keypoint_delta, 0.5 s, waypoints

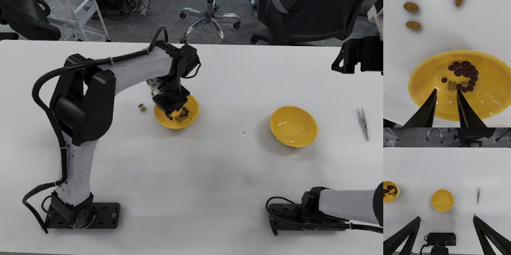R 361 392 355, -1 88 47, 100 1 -1, 92. L -69 668 410, -5 100 -2, 72 5 69, 33. Camera 715, -1 89 46, 100 1 0

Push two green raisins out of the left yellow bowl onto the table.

R500500500496499500505500500 L504509494503502495497499488
